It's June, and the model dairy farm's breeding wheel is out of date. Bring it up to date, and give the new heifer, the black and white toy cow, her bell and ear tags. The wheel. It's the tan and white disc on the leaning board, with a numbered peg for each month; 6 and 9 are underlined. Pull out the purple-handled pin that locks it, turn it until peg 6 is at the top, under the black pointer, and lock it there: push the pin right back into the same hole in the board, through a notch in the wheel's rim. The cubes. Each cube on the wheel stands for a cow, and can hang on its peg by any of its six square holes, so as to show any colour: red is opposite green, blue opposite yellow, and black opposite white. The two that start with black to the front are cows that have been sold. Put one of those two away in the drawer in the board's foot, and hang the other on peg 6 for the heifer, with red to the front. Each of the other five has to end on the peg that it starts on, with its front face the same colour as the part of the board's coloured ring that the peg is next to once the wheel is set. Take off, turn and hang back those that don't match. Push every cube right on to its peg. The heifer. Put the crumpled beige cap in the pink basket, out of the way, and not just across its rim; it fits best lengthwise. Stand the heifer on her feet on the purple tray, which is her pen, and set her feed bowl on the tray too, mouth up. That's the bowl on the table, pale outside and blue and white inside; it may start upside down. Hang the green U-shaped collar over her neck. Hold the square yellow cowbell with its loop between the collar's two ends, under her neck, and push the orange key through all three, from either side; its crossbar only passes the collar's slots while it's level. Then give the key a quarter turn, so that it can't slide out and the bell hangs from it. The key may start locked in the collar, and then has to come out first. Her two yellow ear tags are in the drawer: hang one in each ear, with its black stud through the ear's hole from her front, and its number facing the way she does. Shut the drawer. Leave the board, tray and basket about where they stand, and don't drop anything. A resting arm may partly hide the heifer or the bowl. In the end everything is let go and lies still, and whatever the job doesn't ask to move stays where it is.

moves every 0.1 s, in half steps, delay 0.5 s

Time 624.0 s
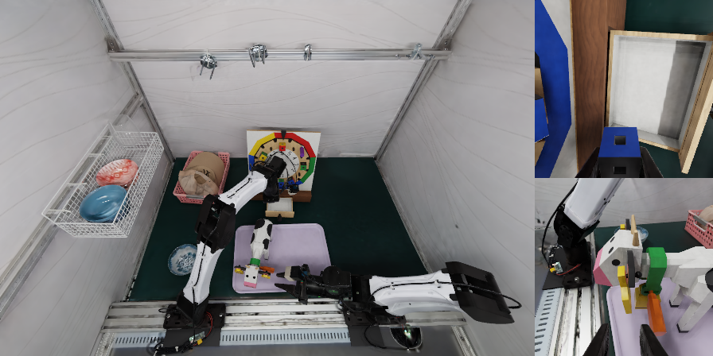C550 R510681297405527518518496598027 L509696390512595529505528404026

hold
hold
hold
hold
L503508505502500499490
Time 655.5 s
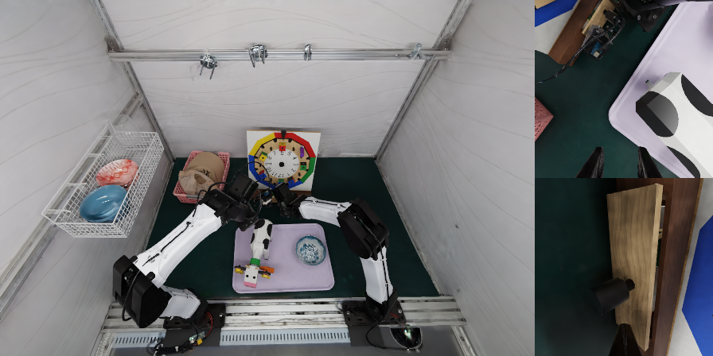C550 R525706390500576565504435576000 L486668350519591538559520422025

R503522489493498493500 L503474505509500492500
R504516491496500493500 L505480504507502493500
R502508496 L503488505504500495500
L502494503
R499496503
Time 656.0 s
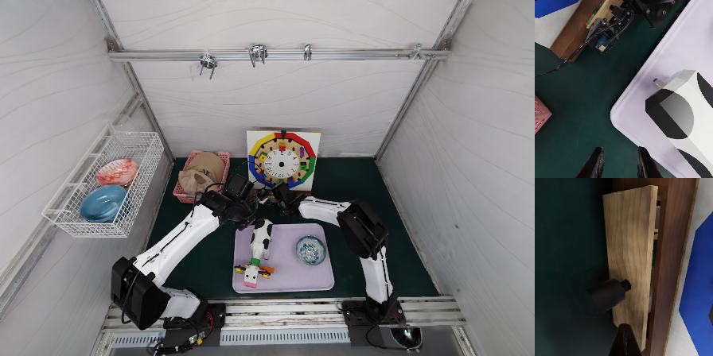C550 R525706390501576565504435576000 L485669351520590539561519423025

R501496502
hold
hold
R502498503
R504498507
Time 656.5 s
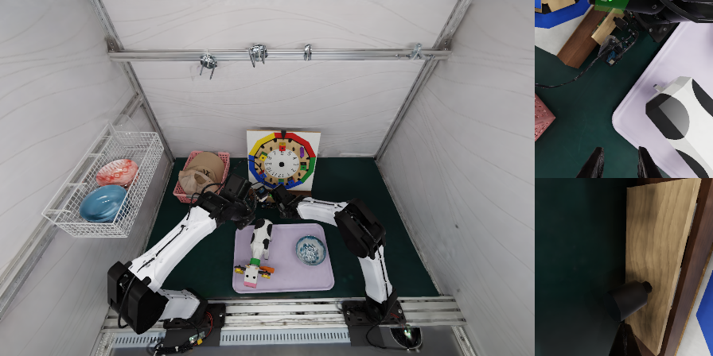C550 R526708388503578563501437578000 L485667351523588542562520424025

R504498514
R504498518498498501500
R503498524
R506500525
R507506519
R505506516
R504508514
R504506514
R503504517498500504500
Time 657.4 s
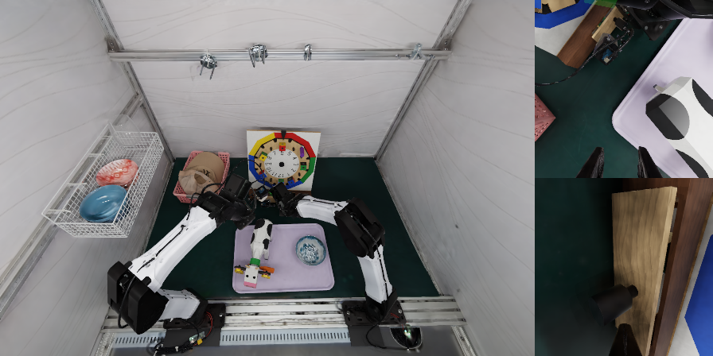C550 R525707391503577564501436577000 L485667351523588542562520424025

R505502516
R504502514
R505502511
R505502511
R505502511
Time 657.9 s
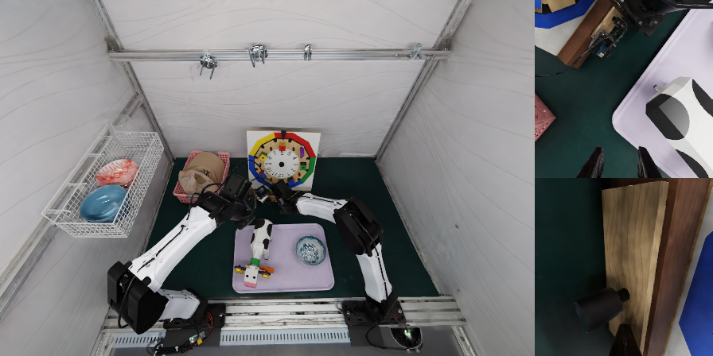C550 R525707393503577563500437577000 L485667351523588542562520424025

R505502511
R505502511
R505502511
R504500510
R504500510
R502496511
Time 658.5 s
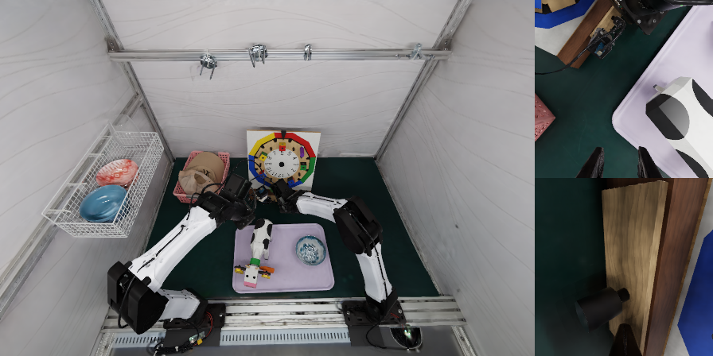C550 R526707394503578563500437578000 L485667351523588542562520424025

R502496511
R502496511
R502496511
R500494507506504501500
R498494504506504501500
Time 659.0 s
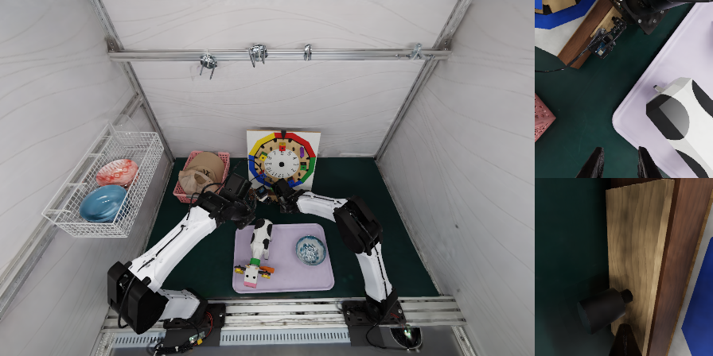C550 R526708394502579561500439579000 L485666351523588542562520424025

R498494497506504501500
R498494489506504501500
R499494475506504501500
R501492460506504501500
R511480446
R517460433500498500500
R531428433498496501500
R541410437498494501500
R555410437494494499500
R569420433490492495500
R577432431486492492500
R574436426483490492500
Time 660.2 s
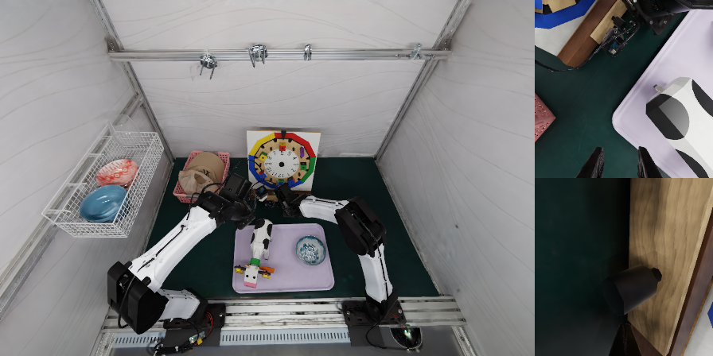C550 R531708389504578562502437578000 L485666351523588542562520424025

R567438425484490493500
R563438427485490495500
R548454437489492497500
R533468447492494498500
R512494452489494497500
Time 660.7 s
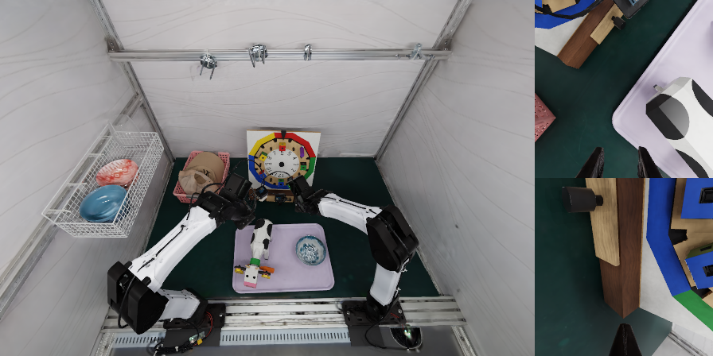C550 R542690386504576565504435575000 L485666351523588542562520424025

R502510454486492497500
R498514456486492497500
R497512457489492497500
R498510459489492497500
R498510459490492499500
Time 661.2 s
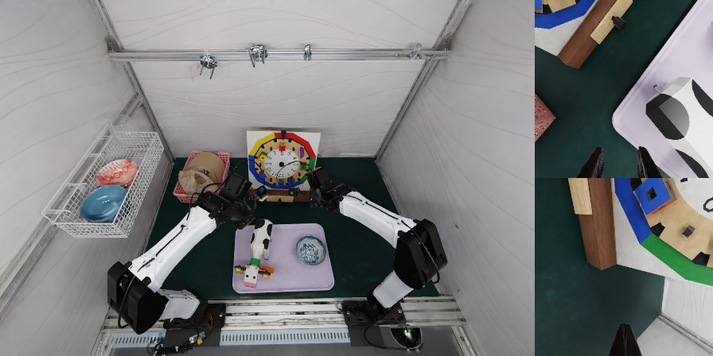C550 R553676383504574567505433574000 L485666351523588542562520424025

R497506464490494499500
R494502475494496499500
R493500485
R493502493
hold
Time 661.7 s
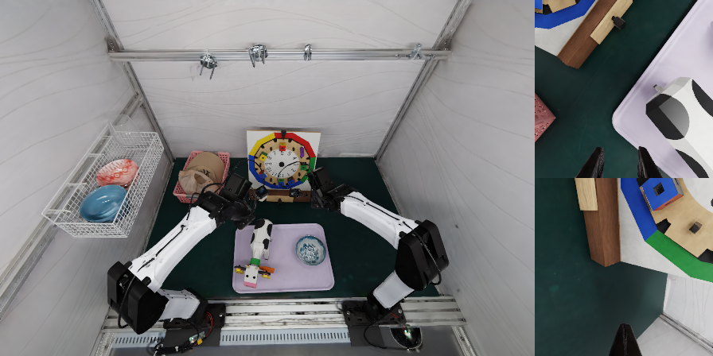C550 R554677381505576565504435576000 L485666351523588542562520424025

hold
hold
R501500502501500502540 L485494502501494494540
R501498502501500502540 L470488505501486487540
R499498503501500502540 L446480503503476479540
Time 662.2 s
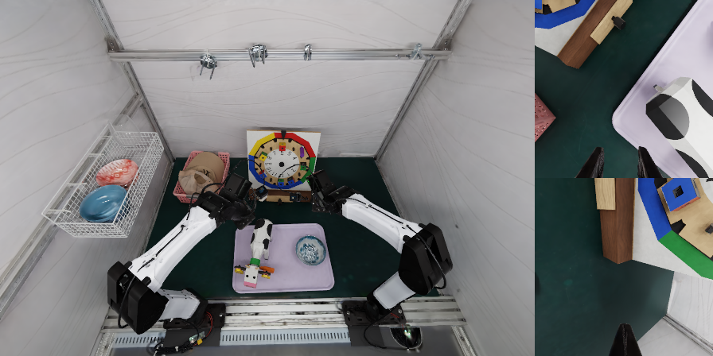C550 R554678377504578563501437578000 L485666351523588542562520424025

R499498503501500502540 L432478497505470473526
R499498503501500502540 L446490493503478479517
R498498504501500502524 L448492492503478479500
R500498504501500502508 L448496492503476479500
R500498504 L454500494503478482500
